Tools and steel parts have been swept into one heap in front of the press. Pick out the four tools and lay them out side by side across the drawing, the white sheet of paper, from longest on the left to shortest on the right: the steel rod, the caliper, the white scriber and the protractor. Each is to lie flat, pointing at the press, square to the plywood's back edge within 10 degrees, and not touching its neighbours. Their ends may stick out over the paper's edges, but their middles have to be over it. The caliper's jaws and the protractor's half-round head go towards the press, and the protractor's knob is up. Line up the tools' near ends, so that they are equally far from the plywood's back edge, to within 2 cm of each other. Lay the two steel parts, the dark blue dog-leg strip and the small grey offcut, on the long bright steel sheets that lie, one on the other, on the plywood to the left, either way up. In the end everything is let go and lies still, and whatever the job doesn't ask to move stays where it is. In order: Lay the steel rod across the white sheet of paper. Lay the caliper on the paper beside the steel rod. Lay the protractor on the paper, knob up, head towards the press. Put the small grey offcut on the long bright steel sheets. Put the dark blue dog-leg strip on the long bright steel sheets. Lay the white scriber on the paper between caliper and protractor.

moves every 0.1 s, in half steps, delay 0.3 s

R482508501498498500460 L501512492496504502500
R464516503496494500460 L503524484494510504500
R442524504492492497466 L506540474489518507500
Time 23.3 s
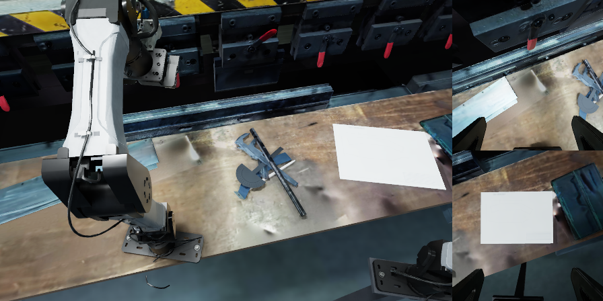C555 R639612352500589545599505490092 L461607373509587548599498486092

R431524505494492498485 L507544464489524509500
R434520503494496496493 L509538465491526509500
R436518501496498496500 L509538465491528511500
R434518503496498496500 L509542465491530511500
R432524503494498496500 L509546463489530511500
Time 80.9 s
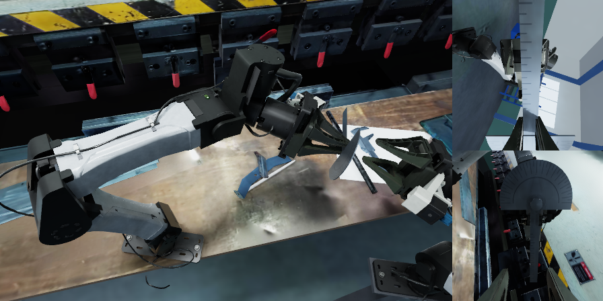C555 R563597324407488535521405523041 L550593318593518467526406522014

R497480508
R498482506
R500488504
R500494502
hold
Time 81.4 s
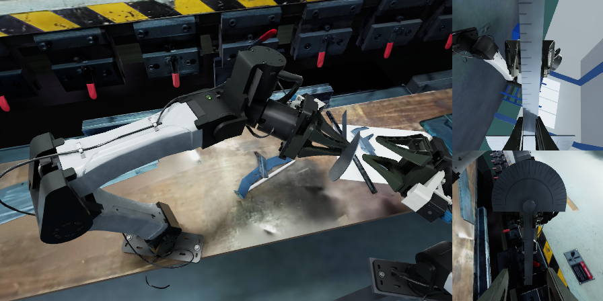C555 R563595324407488536521405523041 L550594318593519467527406522014

hold
R490498503
R479498509500502502500
R469498516498504502500
R466498522498508502500
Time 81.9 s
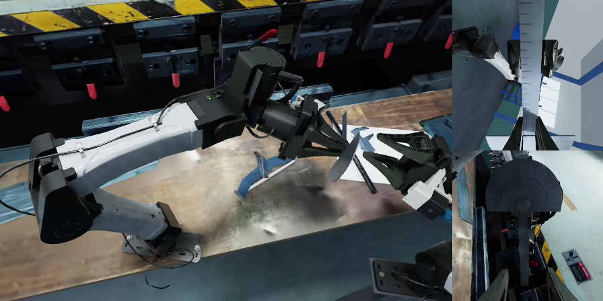C555 R563595325407488536521405522041 L550594318592518466527406522014

R472496524498510502500
R478494522500512502500
R485492519502510502500
R487492517502508502500
R489494515
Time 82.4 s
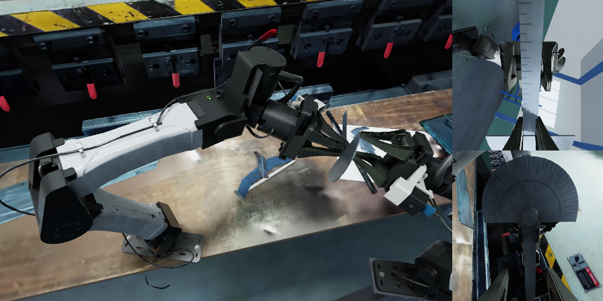C555 R555595327407488536522406524041 L550594318592518466527406522014

R491494509
R489494507
R488490505
R492492503
R498494502
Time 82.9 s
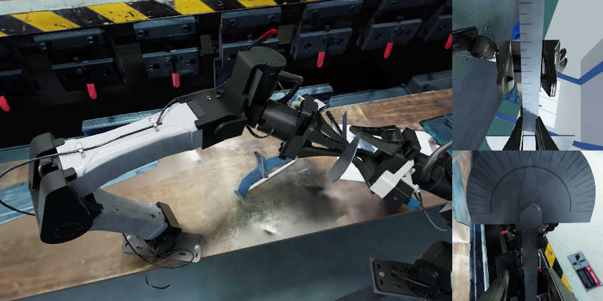C555 R552595329409487539523406524041 L550594318592518466527406522014

R500492500
R500492498
R500492498
R500494498
R500494496
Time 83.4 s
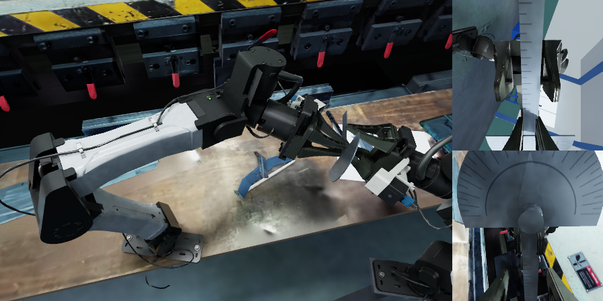C555 R551594330409488539523406524041 L550594318592518466527406522014

R500494498
R500494498
R500494496
R502494496
R502494496
R502494496
R500494498
R500494498
R502494496
R502494496
R500494498
R500496498
R504494496
R510494495
R508496495500498500460
R504498494500498500460
R504498494500498500483
R504498496500498500488
R502498494500496500488
R502498494500496500488
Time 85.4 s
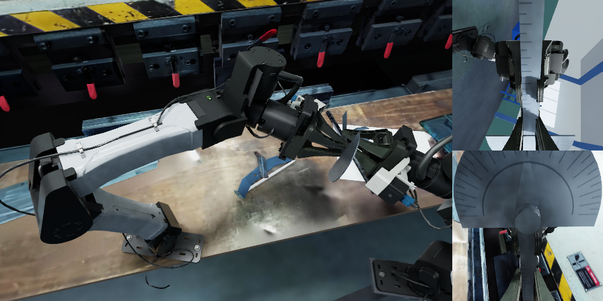C555 R551594330409487540523406523014 L550594318592518466527406522014

R502498494
R504498496
R504500496
R504498496
R504498496 L500500500500500500527
R504498496 L500500500500500498527
R504498496 L500500500500500500520
R502498496
R502498494 L500504498
R502498496 L500504498
R502498496 L500504500
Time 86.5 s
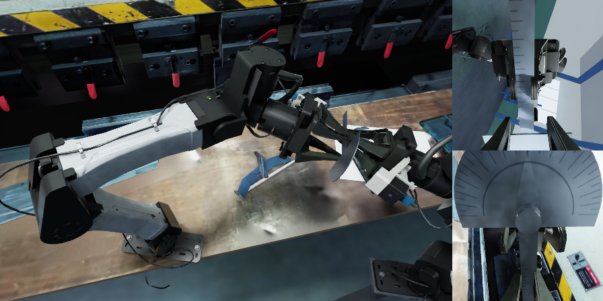C555 R552594330409488540523405523014 L550593318593517466525405521039

L500504500
L484502505
L467500512
R512504497496502502490 L448502522500500506500
R524510498492504501490 L437508536503500510500
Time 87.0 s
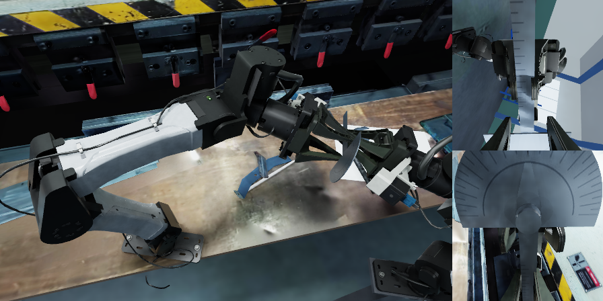C555 R552594330409488539523405523013 L550593318592518466526406521039

R540522505482512501490 L449524540509500519510
R549538514472518500490 L463526543518504521510
R554548524464524501490 L480534549526506526505
R556554530460526501490 L490548557530506528500
R536546525470518502490 L499530548529504516500
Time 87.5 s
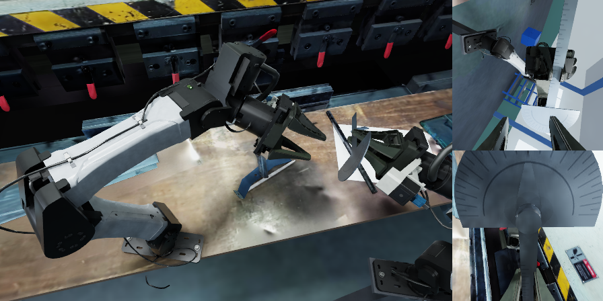C555 R558595330411490545524407527014 L539600324589532468541413527049

R538546527470520504490 L496534552529502520500
R546550529464524503490 L490546555526498530500
R536544525470520502490 L494538550522498524500
R538540525470522504490 L492548556522496530500
R548538528468524504490 L488554559521496536500
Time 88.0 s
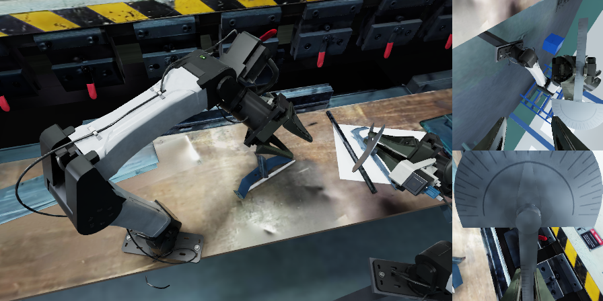C555 R569602335419501559530414542014 L536609330579553468559421518049

R540526523476522502490 L490542551518496529500
R541518521478520504490 L488550555518496533500
R545516521474522504490 L484556559517494539500
R537510519480518505490 L488544551516496531500
R535512519478516504490 L484554553515494535500
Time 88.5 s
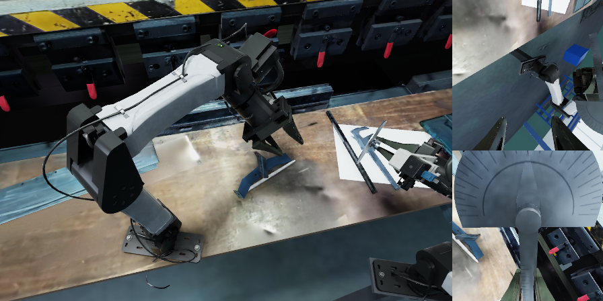C555 R577611341429514569537424554014 L535619337567570474574433511049

R541522521472520504490 L480558557517494539500
R531518518478514502490 L485546547514496533500
R529516518480514503490 L485548547513496535500
R529514516480514503490 L485544545513496535500
R531516518478514502490 L485544545513496535500
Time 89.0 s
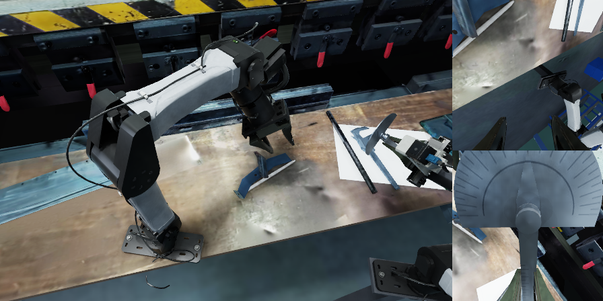C555 R588617346442528576547435560014 L533630345550584481586450508049

R519508513486510503490 L488534533510498527500
R515506511488508503490 L490526527508498523500
R515506509488506503490 L492522524509500521500
R517508511488508501490 L494522524507500521500
R513508509490506501490 L495522520507500521500
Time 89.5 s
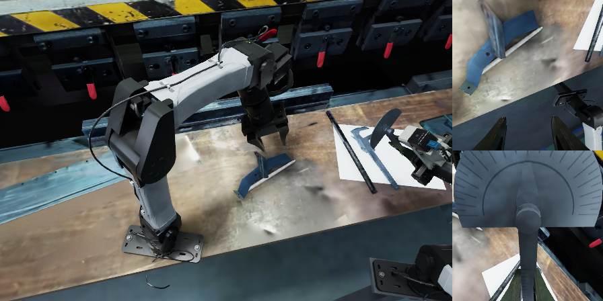C555 R594621349449537577553443563014 L531638351536592487593465507049

R510504507492504501490 L495520520507498519500
R511502509494506502490 L495518518505498516500
R511502509494506502490 L497516518505498516500
R511504509492506501490 L497516518505498516500
R511502509494504502490 L497512514503498512500
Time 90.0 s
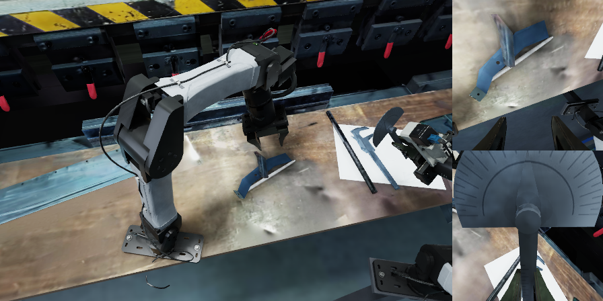C555 R597624350453542577557448564014 L530641354528595490596473506049

R508500507 L497508512503498510500
R502498504 L499504508501498508500
R498496502 L499504508501498508500
R498496502 L502504506500498506500
L500502506500498506500
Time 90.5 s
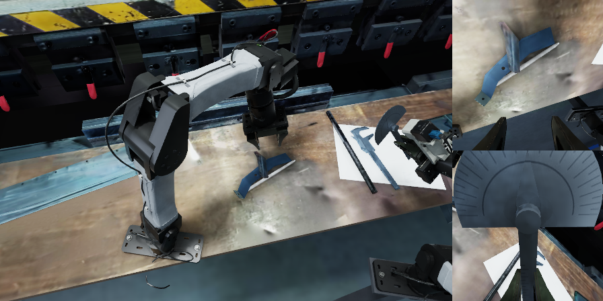C555 R599625351455545577559450563014 L530643355524597491597477506049

R498496502 L502502506500498506500
L502502506500498506500
L502502506500498506500
L500502504500498506500
L500502504500498506500
L500502504
L502502504
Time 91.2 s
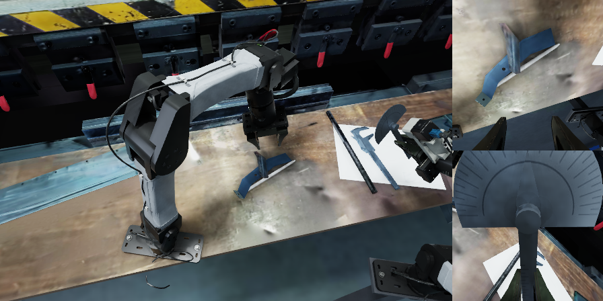C555 R599625351455545577559450564014 L530643356523597491597477506049

L502502504
hold
hold
hold
R521514510486510499490 L495528516505498516500
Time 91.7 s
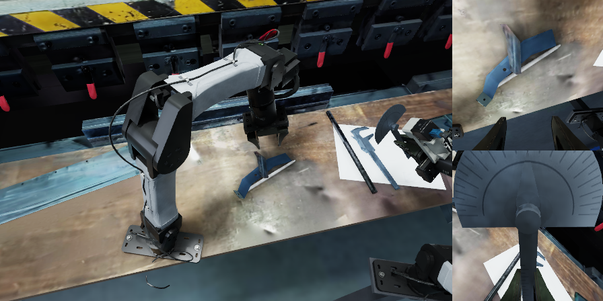C555 R599624351454545577559450564014 L530644356522597491597478506049

R543528519474520500490 L490552529508498529500
R558538528466528500490 L488576531508496531500
R564540529464532497490 L488584527508496525500
R566538529464534495490 L489572515509498515500
R570538529466534496490 L484570497501498512500
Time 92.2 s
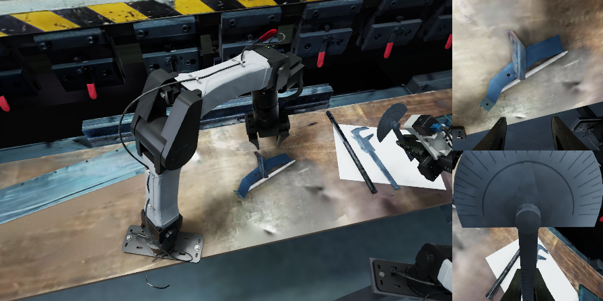C555 R604629353459554573564460566014 L530650359511599493599489506049

R572540529464536495490 L485550491497500510500
R572540527464536495490 L487532491497500508500
R570540527464536495490 L488518493
R572540525462536495490 L489516491
R572540525462536493490 L489516491
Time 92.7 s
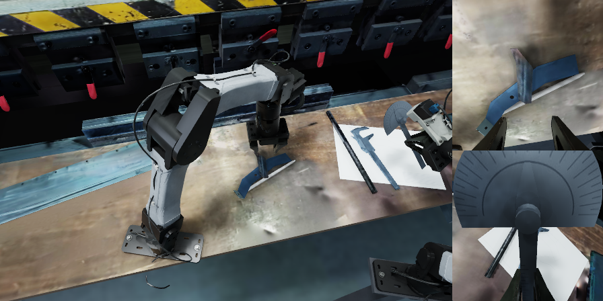C555 R617639359473574562577478560014 L530659361507600497600493507049

R574540525462534493490 L489516491
R572542523462534493490 L489514491
R572542523462536493490 L489514491
R573542521460536493490 L492510495
R573542521460536493490 L494508496
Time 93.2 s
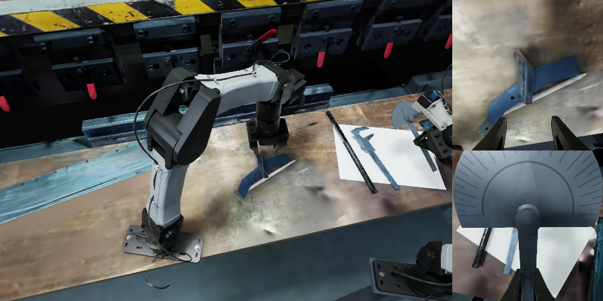C555 R631648364484589543588493547014 L530660361506600497600494506049

R575542521461534491490 L494508496
R573542521461534491490 L494508496
R571544519461534491490 L494508496
R571544519463534491490 L494508496
R559554514469528492490 L494506496
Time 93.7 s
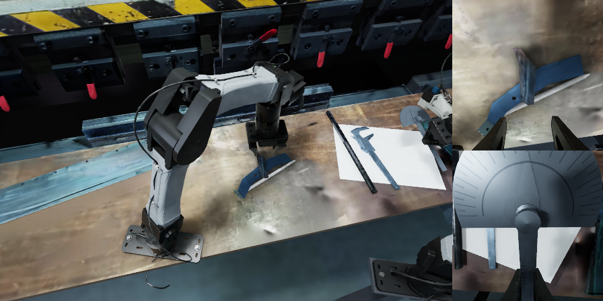C555 R644657369490598519596504528014 L529660361506600497600494506049

R549562510475522492490 L496504498
R530548498482514493490
R519546493488508493490
R513542493492504493490
R509548491494502494490
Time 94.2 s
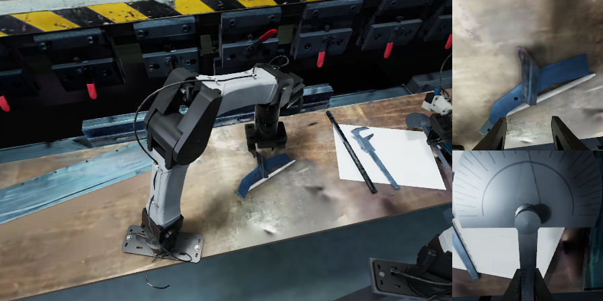C555 R654667372492600502599507510014 L529661360505600496600495507049

R503556480488500495490
R500552472486500497490
R500548472486500497490
R500544474488500497490
R500544474488500497490
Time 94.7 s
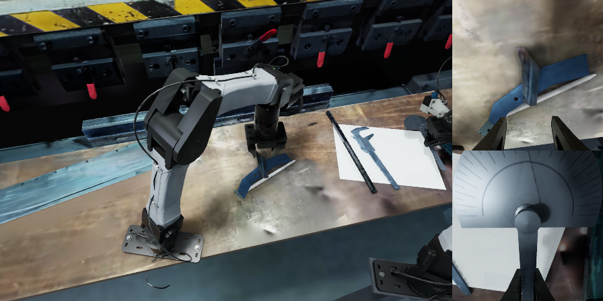C555 R655672374494600504599506509014 L529661360505600496600496507049

R498546474488500499490
R498548474488500499490
R498542474488500497490
R500536472486500497490
R500528472488500497490
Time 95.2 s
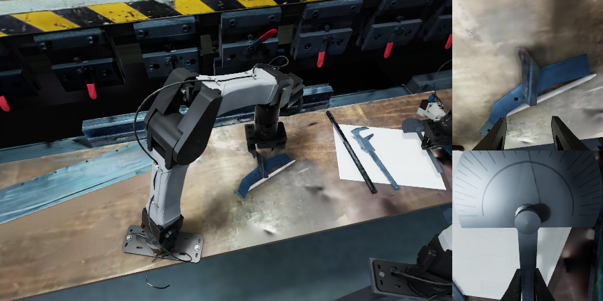C555 R655675374494600504599505509014 L529662360505600496600496507049

R500526474488500497490
R500524474488500497490
R500524474488500497490
R500524474488500497490
R500524474488500497490
R500524474488500497490
R500522478490500497490
R499516486494500500490
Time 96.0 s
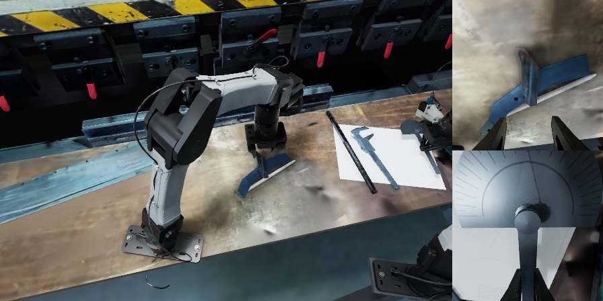C555 R655676374494600503599505508014 L529662360505600496600496507049

R498508494
R498504496
R498504496
R500502498
R500502498
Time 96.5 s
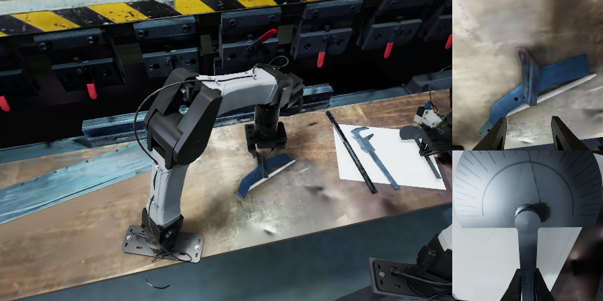C555 R655679371495600499600505508014 L529662360505600496600496507049

hold
R500506498 L502512500
R500510498500498500490 L504526500
R502516496 L504550498500498502500
R502522496498496500490 L504568496
R502522494 L501576490495500508500
R502522494498494500490 L497580488493500510500
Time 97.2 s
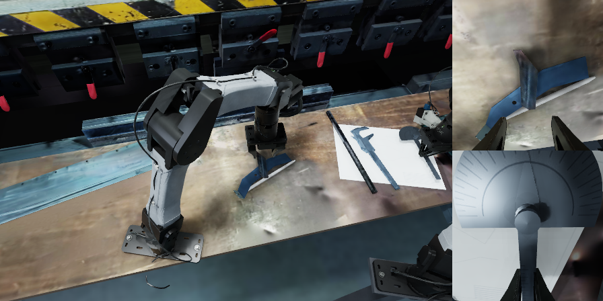C555 R655680371495600499600505508014 L529664361507600498600493507049

R502514496 L495570488493500510500
R502508496 L493556489493500508500
R500504498 L495538492493500508500
R500504498 L497528492493500508500
R500504498500496500524 L496524494494500506500
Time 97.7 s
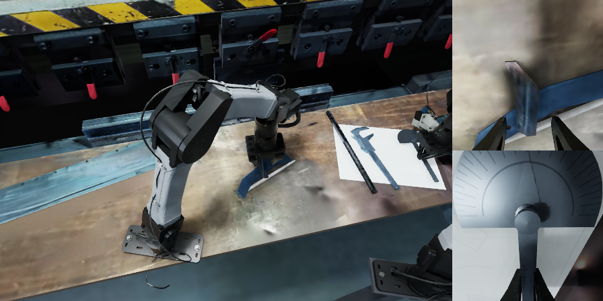C555 R656682371495600498599505509014 L530674361507600499600493507049

R500504498500496500524 L496522494496500506500
R500504498500496500518 L496522494496500506500
R500504498 L496522494496500506500
R500490498 L498520494496502506500
R500476496 L498520494496502506500
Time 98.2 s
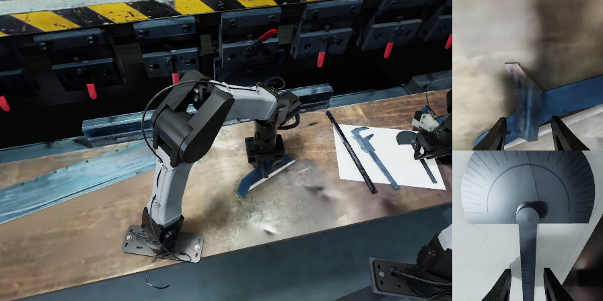C555 R656682371495600498599505509036 L530675361506600499600494508049

R500448498 L498518494496502506500
R502418504 L498516496496500504500
R509412519510498495500 L498516496496500504500
R510396529517500493500 L498516496496500504500
R504386522515502493500 L498516496496500504500
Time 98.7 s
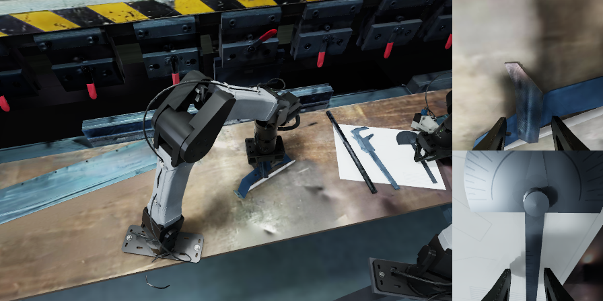C555 R654680367492599492599509509036 L530676360506600499600494507049

R502384524515504493500 L498516496496500504500
R484394527517514491500 L498512498
R464406525515524493500 L498510498
R440426522513538493500 L498508498
R424442525513548493500 L498508498
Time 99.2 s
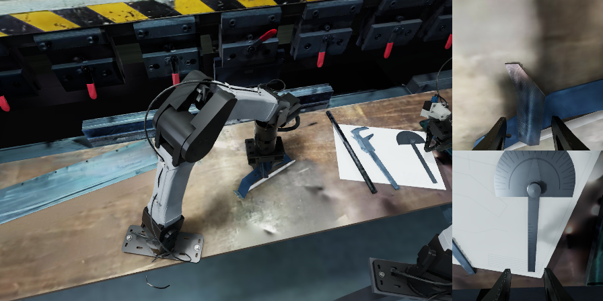C555 R655666369493600494599508508036 L530676360505600498600495507049

R416452520513556493500 L500510498
R413458514510560495500 L500510498
R411466506506562496500 L498510498
R412470502504564498500 L498510498
R414474502504566498500 L498510498
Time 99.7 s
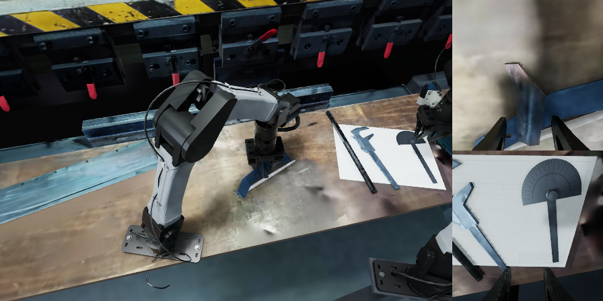C555 R641660372495600497599505484036 L530676360505600498600495507049

R414472500504566498500 L498510498
R412470500504566498500 L498510498
R412470502506566498500 L498510498
R413468506508564499500 L498510498
R419468508508562499500 L498510498
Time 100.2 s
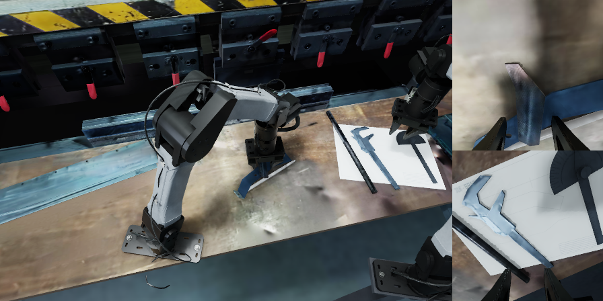C555 R623659372496600498587503451036 L530676360505600498600495507049

R439466508508550501500 L498510498
R451476512510542501500 L498510498
R457486513508536501500 L498510498
R457492511506530500500 L498510498
R463494509506524500500 L498510498
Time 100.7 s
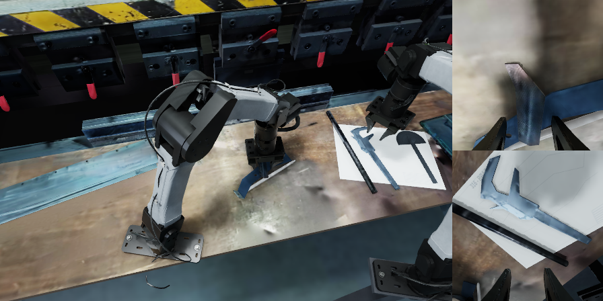C555 R609658371497600499568501427036 L530676360505600498600495507049

R473500512506516500500 L498510498
R481506511504512500500 L498510498
R483512507502508500500 L498510498
R484516501 L498510498
R484520497 L498510498
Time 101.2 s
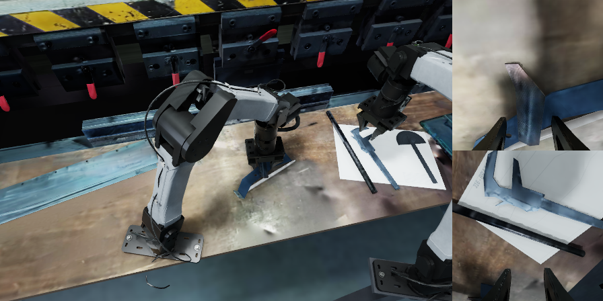C555 R603658371497600501558503418036 L530676360505600498600495507049

R486516495 L498510498
R488510495 L498510498
R490506497 L498510498
R490504497 L498510498
R490502497 L498510498
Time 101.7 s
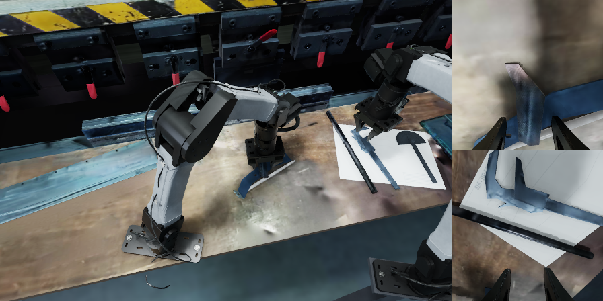C555 R603660372497600502556503417036 L530676360505600498600495507049

R490502497 L498510498
R490502497 L498510498
R490502497 L498510498
R490502497 L498510498
R490502497 L498510498
R494502500 L498510498
L498508498
L498508498
L500510498
L498508498
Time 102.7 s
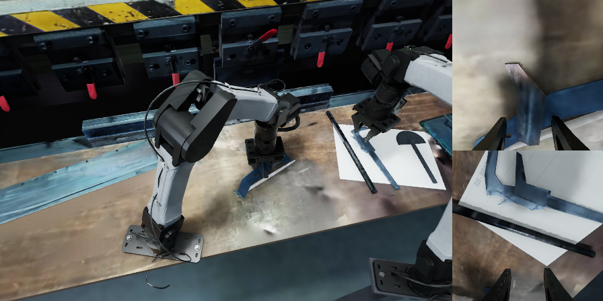C555 R601661372497600502556503417036 L530676360505600498600495507049

L498508498
L500508498
L498510498
L498508498498500502460
L498508498498500502460
L498510496496500502471
L500508496496500502473
L500508496496500502473
L500508496496500502473
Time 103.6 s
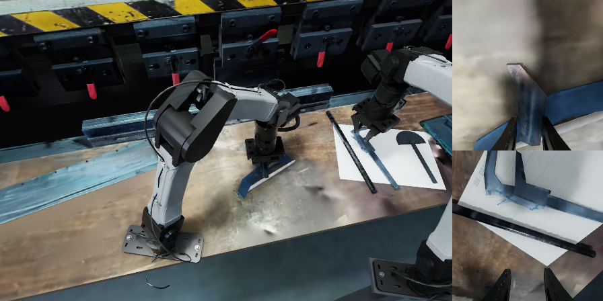C555 R601661372497600502556503417036 L530677360505600498600495508027

L500500498
L500490498
L502464498
L502440500
L511410513504500494490
L516388523509500491490
L505392538509500489490
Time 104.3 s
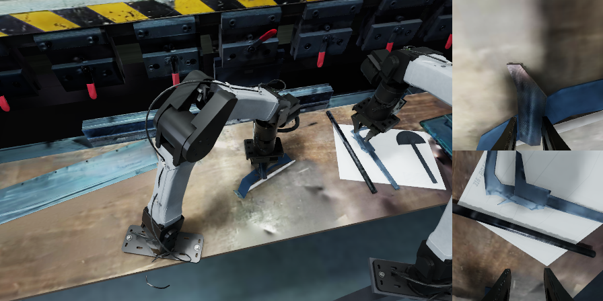C555 R601661372497600502556503417036 L527675358500600494600501508027

L492400552511500485490
L484434557513502485490
L478458555511502487490
L481472543509504489490
L485476537509504491490
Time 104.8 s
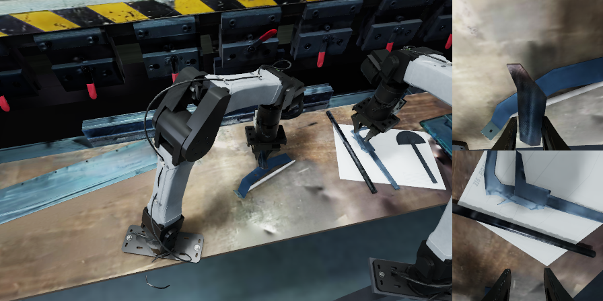C555 R601661372497600502556503417036 L526663362499600493600501508027

L492482529509504491490
L494486526509502491490
L495492520507502492490
L489496515504502494490
L487500513
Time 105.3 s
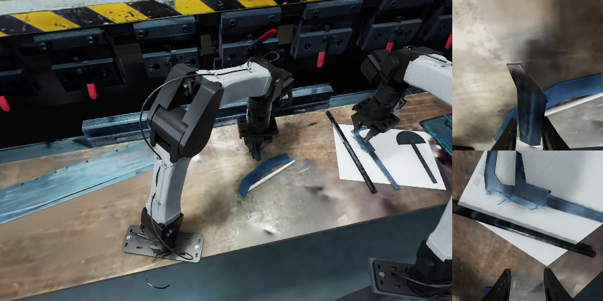C555 R601661372497600502556503417036 L524663367502600495600499507027

L489498511
L491494509
L493490510
L493488510
L493488508
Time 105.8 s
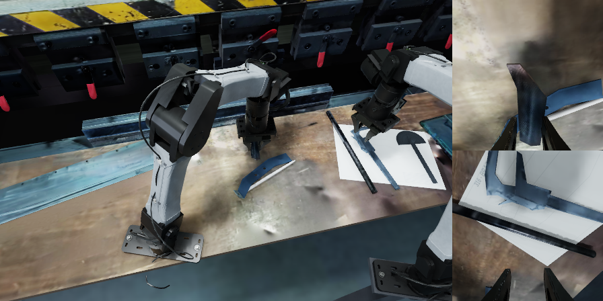C555 R601661372497600502556503417036 L523665368502600496600498506027

L493488510
L493488510
L493488510
L493488508
L493488508
L496488506
L498488506
L498488506
L498488504
